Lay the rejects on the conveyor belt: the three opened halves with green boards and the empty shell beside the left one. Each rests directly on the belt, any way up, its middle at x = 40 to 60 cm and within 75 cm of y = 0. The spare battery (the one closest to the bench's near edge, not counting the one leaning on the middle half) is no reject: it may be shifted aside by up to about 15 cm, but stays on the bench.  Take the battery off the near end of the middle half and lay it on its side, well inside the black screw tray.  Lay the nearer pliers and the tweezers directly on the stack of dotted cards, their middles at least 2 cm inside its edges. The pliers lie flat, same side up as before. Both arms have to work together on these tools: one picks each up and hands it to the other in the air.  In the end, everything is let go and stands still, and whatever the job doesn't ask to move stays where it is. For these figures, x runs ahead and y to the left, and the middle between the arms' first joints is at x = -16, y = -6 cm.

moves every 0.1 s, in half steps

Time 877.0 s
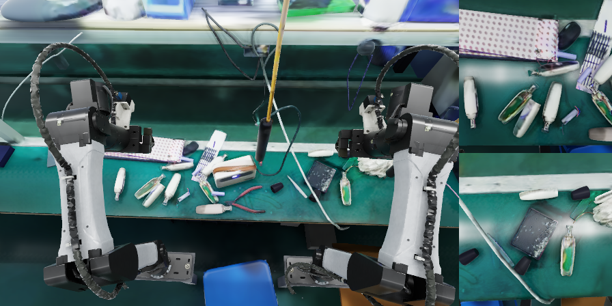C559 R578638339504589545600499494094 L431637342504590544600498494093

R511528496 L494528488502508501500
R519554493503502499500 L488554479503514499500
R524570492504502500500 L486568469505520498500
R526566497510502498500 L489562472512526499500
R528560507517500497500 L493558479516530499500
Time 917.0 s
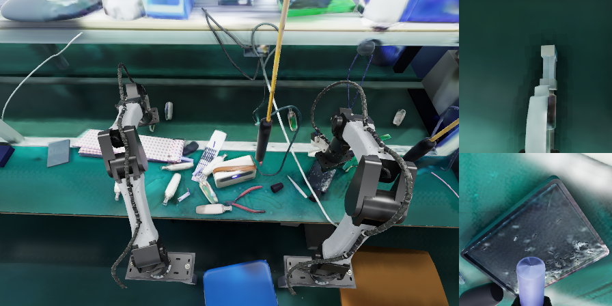C559 R579696349502600493594500535013 L407707418494589545599498516016

R501548498491500496500 L490484544521494508490
R500544496490500497500 L492488540519496507490
R500540496490500497500 L492492536517494506490
R499538493490500497500 L492494534515494505490
R500532491490502497500 L492496530513494504490
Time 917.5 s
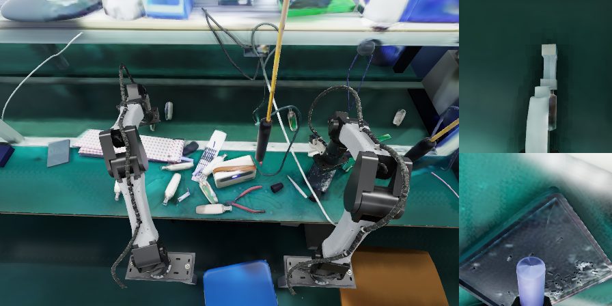C559 R579701350503600493594499535013 L407708420493587548599499516016

R498532490490502497500 L493500528513496504490
R498534490490500497500 L493504528513496504490
R499534488489500499500 L494506526513496506490
R499530488489500499500 L494506522511496505490
R499522488489500499500 L494506522509496504490
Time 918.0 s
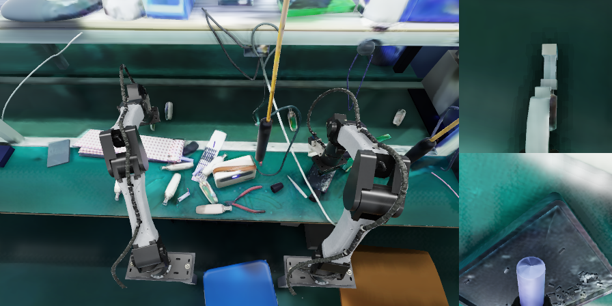C559 R579704350504600493594499535013 L406708421493587549599499517016

R499520488489500499514 L494506522509496504535
R498518486489500499512 L494504522511496505535
R498518486489500499507 L494502522511496505524
R499516488489500499500 L495496515509496504500
R499510488492500498500 L496496509505496503500
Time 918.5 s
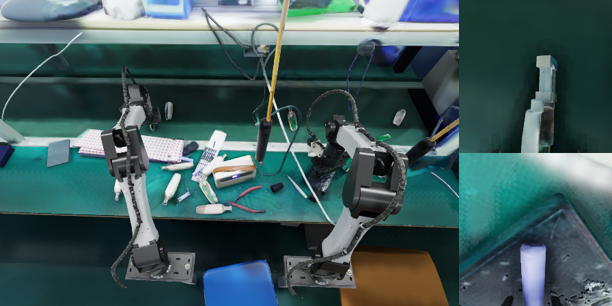C559 R579706350504599490594500535025 L406709423491585552598500517049

R500504491 L497496505
R500498496 L498496504
R499498497
hold
hold
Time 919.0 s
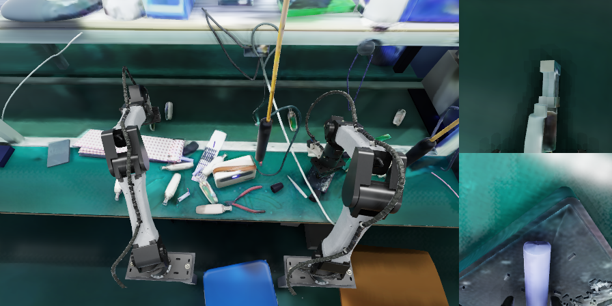C559 R579706349504599488594500535025 L406709423490585552598500519049

hold
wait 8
R499484502 L500472500
R499470502 L500448500
R500456500504502500500 L502420496501498498500
R502448501509502500500 L502398492502496496500
